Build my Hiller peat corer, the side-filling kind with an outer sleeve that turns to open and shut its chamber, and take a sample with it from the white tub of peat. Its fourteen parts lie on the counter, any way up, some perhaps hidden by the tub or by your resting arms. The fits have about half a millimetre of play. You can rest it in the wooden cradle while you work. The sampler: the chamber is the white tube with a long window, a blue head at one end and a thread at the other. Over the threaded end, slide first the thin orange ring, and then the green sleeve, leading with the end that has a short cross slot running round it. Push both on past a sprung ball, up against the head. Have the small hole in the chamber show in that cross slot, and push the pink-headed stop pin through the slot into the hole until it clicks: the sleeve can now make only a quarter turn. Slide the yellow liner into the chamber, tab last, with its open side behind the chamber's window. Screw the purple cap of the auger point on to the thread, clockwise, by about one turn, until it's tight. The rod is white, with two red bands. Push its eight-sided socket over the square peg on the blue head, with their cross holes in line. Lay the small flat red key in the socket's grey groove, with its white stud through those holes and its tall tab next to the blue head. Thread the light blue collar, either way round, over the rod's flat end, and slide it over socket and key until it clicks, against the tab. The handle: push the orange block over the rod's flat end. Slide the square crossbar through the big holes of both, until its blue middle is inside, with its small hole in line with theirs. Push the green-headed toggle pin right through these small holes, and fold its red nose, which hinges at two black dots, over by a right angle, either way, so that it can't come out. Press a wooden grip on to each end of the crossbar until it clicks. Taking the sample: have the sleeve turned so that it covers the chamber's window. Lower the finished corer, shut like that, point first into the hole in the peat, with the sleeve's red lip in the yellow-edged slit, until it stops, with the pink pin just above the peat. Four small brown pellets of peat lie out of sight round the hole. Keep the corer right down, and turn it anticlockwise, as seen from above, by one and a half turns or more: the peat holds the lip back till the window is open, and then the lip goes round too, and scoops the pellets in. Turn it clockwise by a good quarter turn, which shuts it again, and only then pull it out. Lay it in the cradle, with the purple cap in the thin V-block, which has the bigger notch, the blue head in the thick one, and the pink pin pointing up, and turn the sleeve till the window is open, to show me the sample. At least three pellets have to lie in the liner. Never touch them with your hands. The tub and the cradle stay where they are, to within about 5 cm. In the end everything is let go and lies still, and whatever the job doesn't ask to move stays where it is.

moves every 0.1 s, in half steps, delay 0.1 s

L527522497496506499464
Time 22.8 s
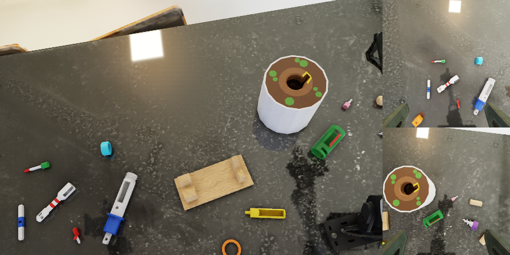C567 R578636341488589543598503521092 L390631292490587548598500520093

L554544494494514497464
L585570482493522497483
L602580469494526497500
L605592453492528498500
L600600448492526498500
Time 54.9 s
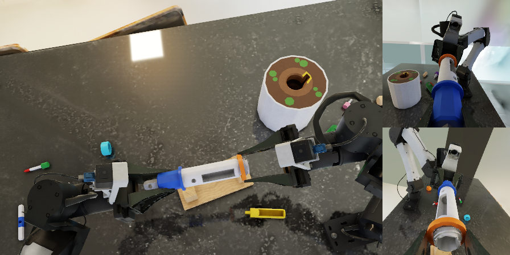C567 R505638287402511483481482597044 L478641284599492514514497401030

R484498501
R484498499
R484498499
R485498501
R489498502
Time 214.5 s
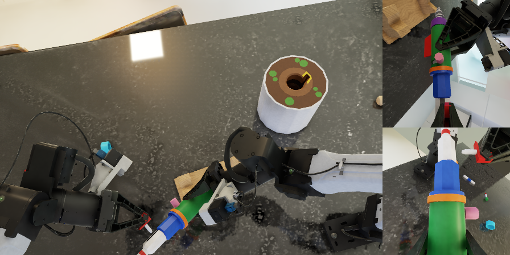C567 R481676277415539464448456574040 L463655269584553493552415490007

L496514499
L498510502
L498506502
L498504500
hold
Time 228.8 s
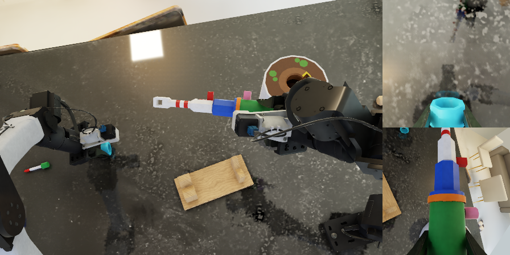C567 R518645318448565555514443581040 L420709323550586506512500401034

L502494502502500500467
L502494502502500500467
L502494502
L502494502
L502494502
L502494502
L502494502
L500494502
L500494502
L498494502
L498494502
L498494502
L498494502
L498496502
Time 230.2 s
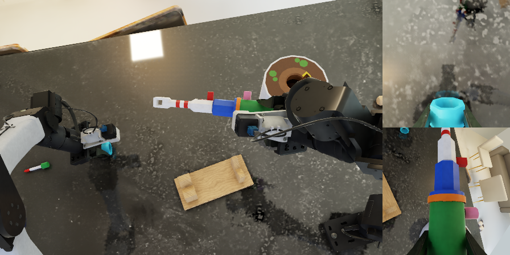C567 R518645318448565555514443581040 L421709323550586506512500401034

hold
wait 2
L501464504504500501490
L505430507506502501490
L530400536540508506490
L553388575573514510490
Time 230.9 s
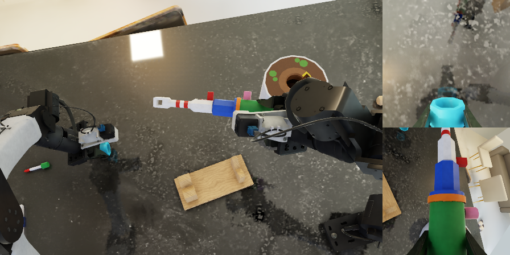C567 R518645318448565555514443581040 L421703323550586508511503401034

L580380571590518509490
L592392542582518506490
L592394518577516501490
L591390505576516498490
L587382484574514494490
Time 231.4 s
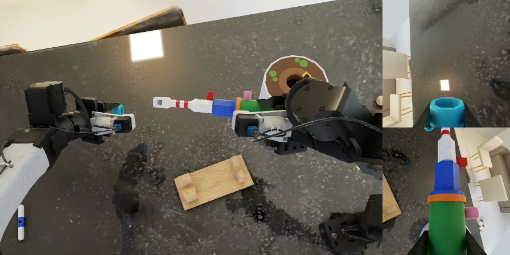C567 R518645318448565555514443581040 L439675338551564557497568427034

L583378471571514489490
L570390455562512488490
L561402449554512486490
L554432455537506489490
L550458465524504490490
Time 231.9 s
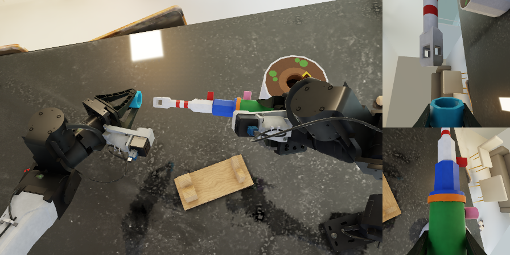C567 R518645318448565555514443581040 L457646331564520574498597476034

L529488485507498495490
L508506502498494498490
L496512509496492499490
L496512509496494499490
L498510510496494499490
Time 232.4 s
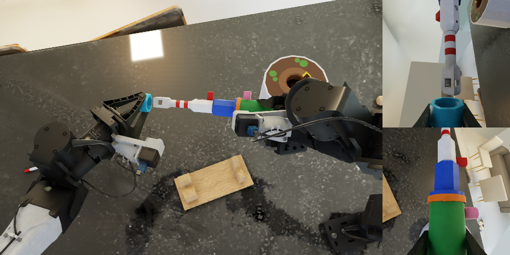C567 R518645318448565555514443581040 L462642327567512573500599484034

L498508508
L498506508
L499508506
L499506506
L501508504
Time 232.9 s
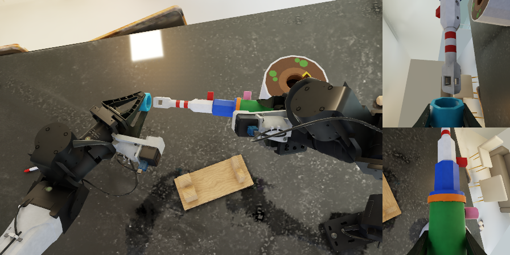C567 R518645318448565555514443581040 L461642327565512575501599483034

L502508502
L502506502
hold
hold
hold
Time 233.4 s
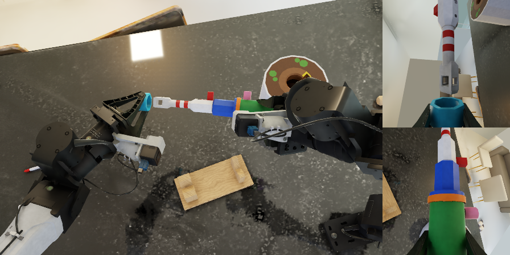C567 R518645318448565555514443581040 L461643328565513575501598483034

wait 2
L504502503498500500490
L507504505494500501490
L509502506
L507492505
L505480505
L501478506
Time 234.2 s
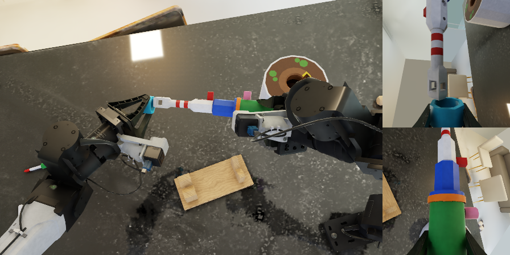C567 R518645318448565555514443581040 L463646328565517574500598478034

L501478506
L501478506
L501478506
L501478506
L499484504
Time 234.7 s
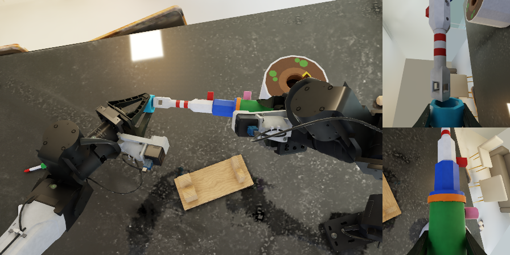C567 R518645318448565555514443581040 L463645328565516574500598479034

L500492502
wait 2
L504498499
L508500500
L511500498
L508500500
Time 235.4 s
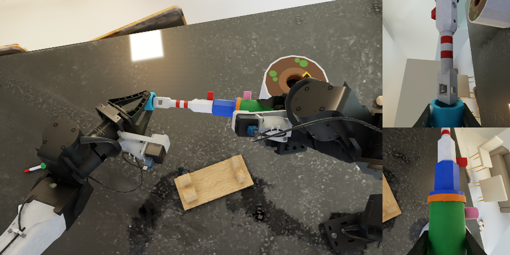C567 R518645318448565555514443581040 L464644328565515574500598480034

L506500499
L506498499
L508498500
L510498500
L513500498
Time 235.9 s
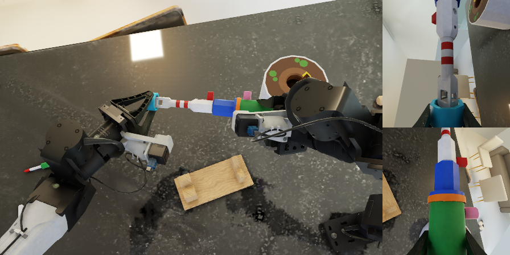C567 R518645318448565555514443581040 L465643328565515574500598480034

L515500499
L515500499
L514500501
L515500499
L515500499
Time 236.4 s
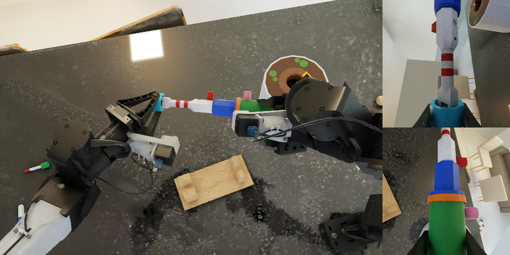C567 R518645318448565555514443581040 L469643327565515574500598480034

L515498499
L514500501
L512500500
L514500501
L515498499
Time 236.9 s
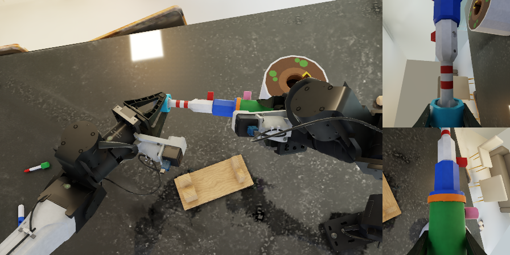C567 R518645318448565555514443581040 L472643327565515574500598480034

L515498499
L515500499
L514500501
L514500501
L514498501
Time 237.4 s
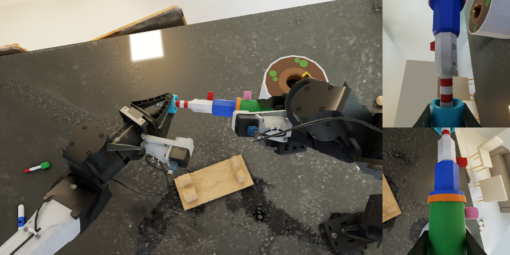C567 R518645318448565555514443581040 L475643326565516574500598479034

L515498499
L515498499
L515498499
L514496501
L514496501
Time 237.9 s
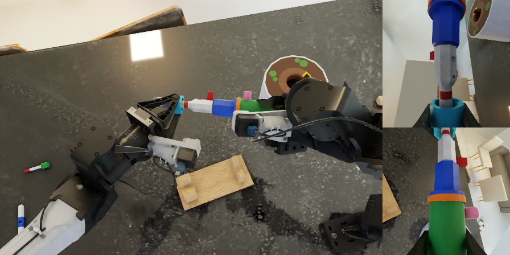C567 R518645318448565555514443581040 L478643325565516574500598479034

L514496501
L515498499
L515498499
L515498499500498498490
L515498499
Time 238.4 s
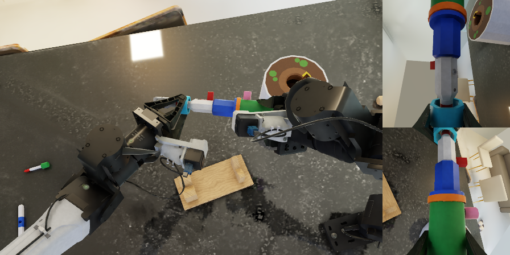C567 R518645318448565555514443581040 L482643325565516574500598479034

L514498501
L510496502
L504496503
L502496502
L502496500
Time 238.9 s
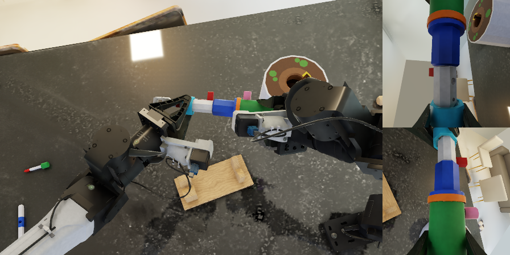C567 R518645318448565555514443581040 L484643324565516574500598479034

L502496500
L502496500
hold
hold
hold
hold
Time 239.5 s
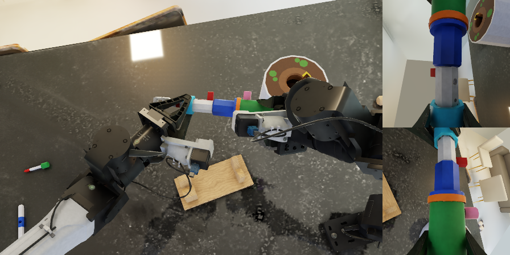C567 R518645318448565555514443581040 L484642324565515575500598480034

L502500500498500500490
L502500498496500501490
L506500499
L509500498
L513500496
L515498497
L517498497
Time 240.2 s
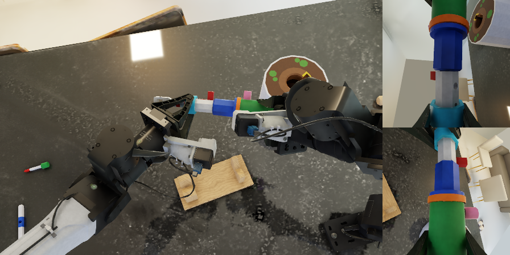C567 R518645319448565555514443581040 L485642325564516575500598479034

L520498494
R499500496 L524498490
R497500495 L527498489498506498490
R495500495 L525496489498508498490
R495498495500496502490 L523498488498508498490
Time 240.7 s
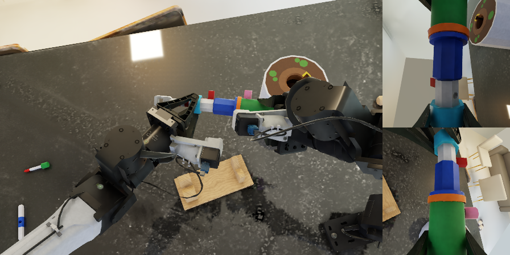C567 R518645319449565556514443581040 L487642324563516576501598478034

R493498495 L525496487500508498490
R493496495 L525496485500508498490
R491496496500496502490 L525496487500510498490
R493496497 L518496489500508500490
R491494496501496504490 L519496487500510500490
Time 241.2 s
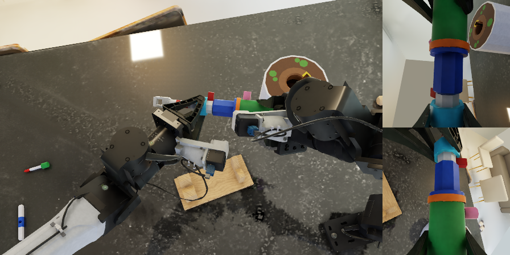C567 R518645318448565555514443581040 L490642323564516575501598478034

R487492495501496504490 L524494482500512498490
R485492495501494506490 L529494479500514498490
R483492495499494506490 L534496474498518498490
R483492495499494506490 L534496472498520498490
R483492493499494506490 L534496472498520498490
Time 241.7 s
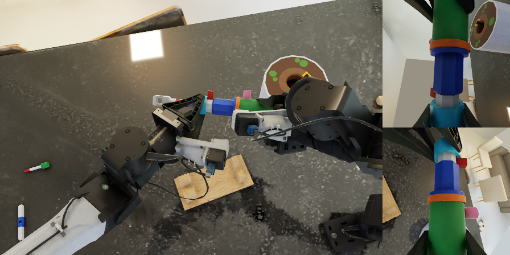C567 R518645319448565555514443581040 L490642324564516575501598478034

R483492493499494506490 L534496472498520498490
R487494495499494504490 L529498475498516498490
R491496496 L524498480500514500490
R493496497500496502490 L520500483500512500490
R495498495 L517500487500510500490
R496498497500498500490 L512500490500506500490
R500500498 L507502495500504502490
R502502498500500498490 L502504498500502502490
L502502498
L502502498
L502504498
L502502498
L502504498
L502502498
L502502498
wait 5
R502498500500500500533
R502498500500500500533
R502498500500500500527
R500504500 L498472500504498491490
R500506500 L496460497507498487490
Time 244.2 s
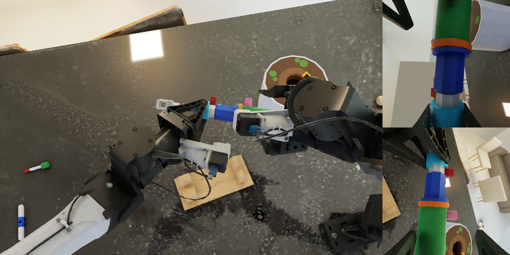C567 R518644318447564556515443581071 L491647324564522574494597475034

R500506500 L494462497505498487490
R500506500 L494468497502498488490
R508494489 L495474495502498492490
R516484479 L495478495503498494490
R529460465 L496484497
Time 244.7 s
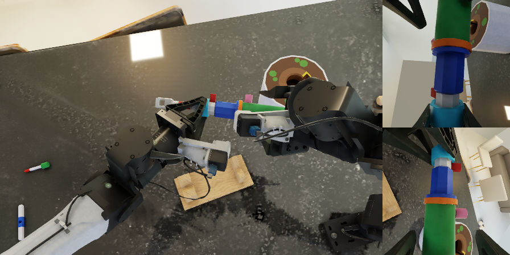C567 R519645318449566555513443581072 L491644324564519574499597477034

R537438454 L498492500
R546426450502504509500
R552426451500508508500
R550438461500510508500
R546446472500510510500
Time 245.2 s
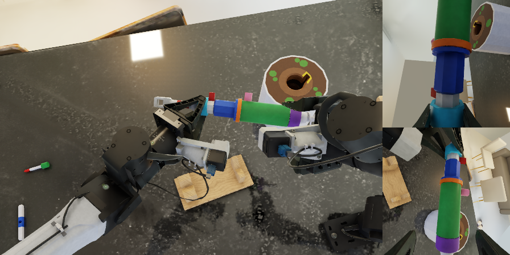C567 R529634305448567553509443582072 L491642323565517574500597478034

R529466487500510508500
R515482497501510506500
R506494503499508504500
R504500503500506502500
R504500503
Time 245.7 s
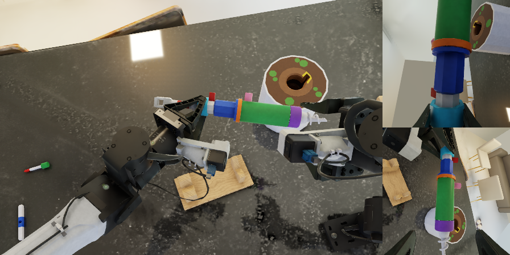C567 R532629303447565554512442581072 L491642323565517574500597478034

R504500503
hold
hold
hold
hold
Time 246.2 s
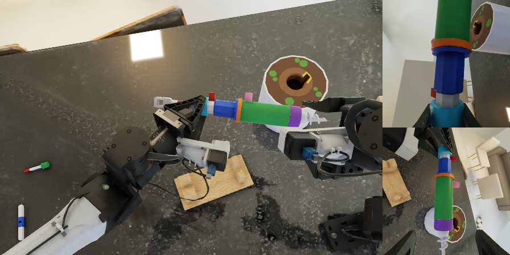C567 R532629304448565556514443581072 L491642323565517575500597478034

L516508472500516498490
L531512445501532494490
L545524403503552493490
L554542368501570494490
R489520492482498499500 L551548353499576496490
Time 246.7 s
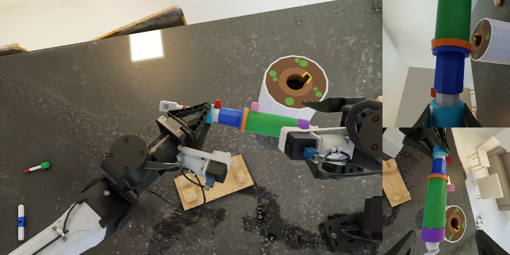C567 R532629304448565556515443581072 L494642317574511566503598482034

R478538486464498497500 L541548353499576496490
R466556475437500500485 L526542368500566498490
R459564468420504505485 L516538385500558500490
R457560457404510510492 L507534422498540502490
R457552449397514515500 L503530454495524503490
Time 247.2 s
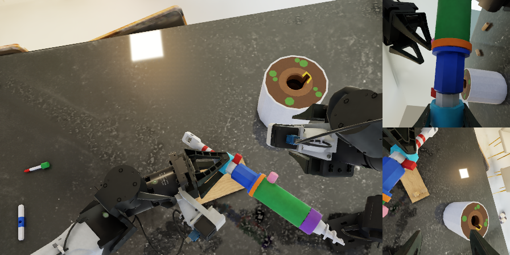C567 R530639301453581536516467593057 L502645295595504532501599485034

R458528445396520521500 L499530475495512505490
R458516445396522522500 L497530483493506505490
R457502449394526522500 L496530487493504505490
R459492451394528522500 L496530487493504505490
R458480453396532522500 L498524491495504505490
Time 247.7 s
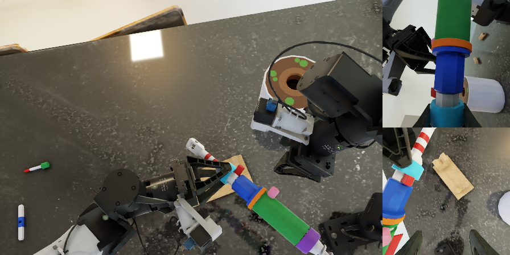C567 R525647292451587491534529589057 L502647291596504527500599484034

R460472454396534521500 L499514494495504503490
R462472456401532515500 L501508496
R465476459404530510500 L498508500
R463494462424522505500 L498508502
R458510465440516505500 L500506502
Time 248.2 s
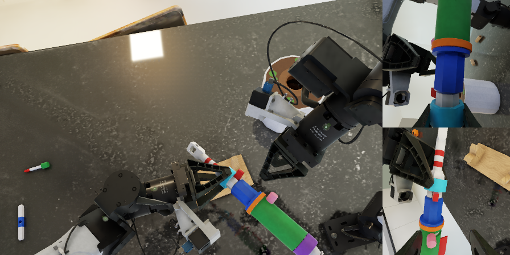C567 R517642284439568459546573551057 L502648290597505524499599483034

R468510475461510503500 L500504502
R486508477472504499500
R494502487482500500500
R496502491487498502500
R495504493489498502500
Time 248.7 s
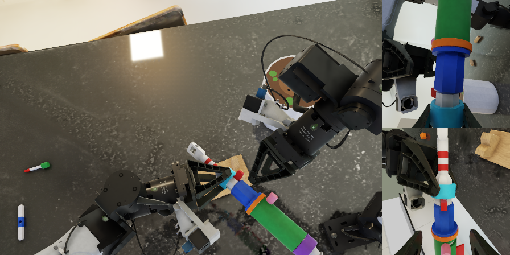C567 R513642282435560453549580534057 L502649290597506524498598482034

R495504493491498502500
R495504495493498503500
R496502497
hold
hold
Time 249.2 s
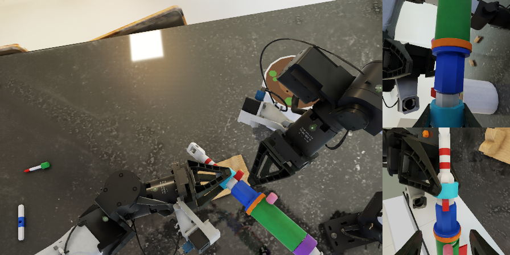C567 R513642281435557450548582531057 L502649290597506524498598482034

hold
hold
hold
R487512493502498500500
R476520489506496503500
R477524483504496501500
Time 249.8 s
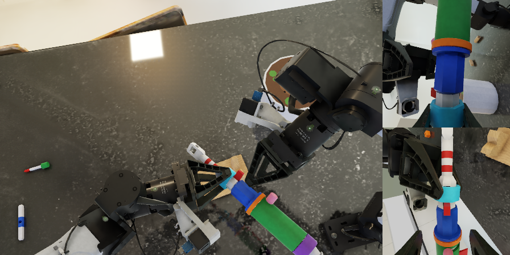C567 R511643280434556450545583533057 L502649290597506524498598482034

R488518489
R491516492
R489514494
R491514492
R497510495
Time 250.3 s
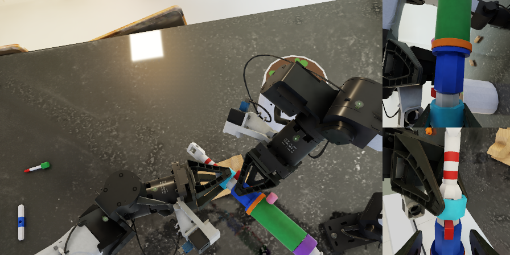C567 R507646278435555448543583535057 L502649290597506524498598482034

R496508497503504496500
R494508497
R493510495
R495510495
R498506498
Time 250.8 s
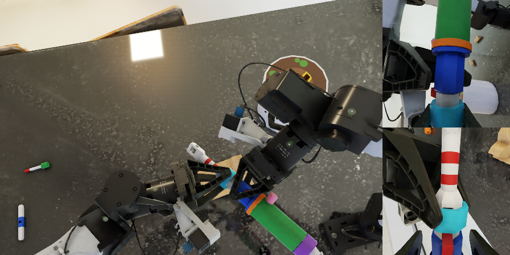C567 R505649276435555448544583534057 L502649290597506524498598482034

hold
hold
hold
hold
R504496501
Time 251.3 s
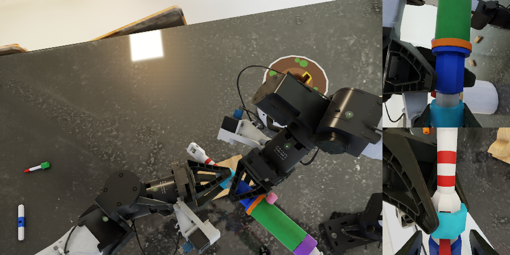C567 R504649276435556448545583534057 L502649290597506524498598482034

R502496500
R502496500
hold
hold
hold
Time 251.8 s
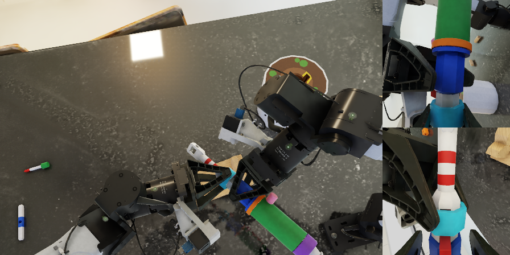C567 R505649276435557450545582535057 L502649290597506524498598482034

R500498500500500502460
R500498500500500502460
R500498498500500500465
R502500500500500500471
R502500500500500500471
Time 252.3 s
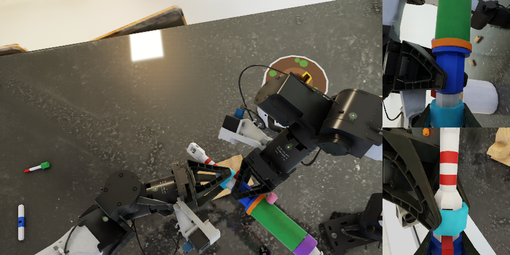C567 R505649276435557450545582535030 L502649290597506524498598482034

R502500500500500500471
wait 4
L500500500502500500523
L500500500502500500523
L500500502502500500519
R495486495497498506490 L500506500
R495486495497498506490 L500506500
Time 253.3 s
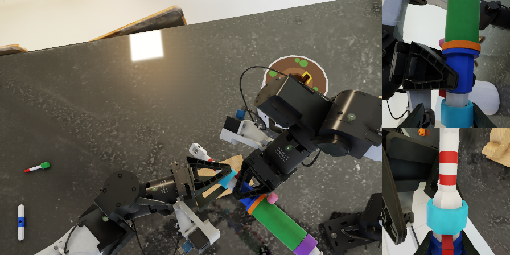C567 R505651276436559451547581535030 L502648290597505524500598482056

R495486495497498506490 L500504500
R496486497 L476504495
R496486497 L451502488
R503474525512496512490 L411496505498492502500
R510462555525494519490 L385492524496484501500
R525442592549490530490 L375502557478470498500
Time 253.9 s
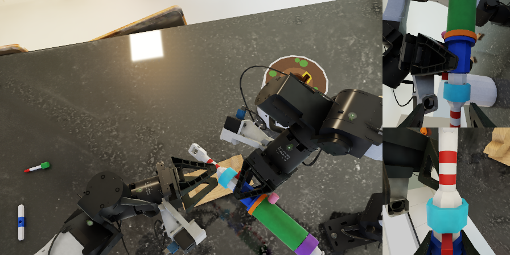C567 R506650277435558451546581536030 L493646291596505529500598482056

R530426616566486539490 L376522572458462496500
R538422609584480541490 L385548579434456491500
R540422596596476539490 L391556581421450485500
R506446513570484530490 L396554575417446476500
R473466442538494524490 L394544575420440470500
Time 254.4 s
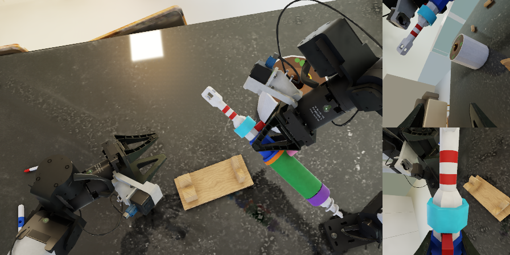C567 R513638297424559472527568569030 L467652306583517553512587453056

R460488380493504515490 L390536572425432465500
R466516363453516503490 L387534570428428463500
R474530373428524494490 L382542563428426462500
R481530380414526489490 L377544556430422460500
R495524391411524485490 L375544543437420457500
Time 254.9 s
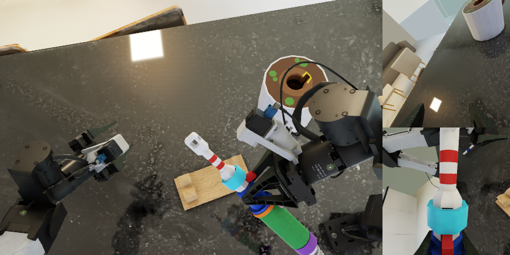C567 R506632270417542464507573568030 L445662316559537572553550432056

R501518400414522483490 L375544535439418458500
R507512422422520483490 L373544522443416456500
R508512440430518480490 L373544514447412457500
R498510477454520483490 L373542502451410458500
R491508504474520487490 L375542494453408458500
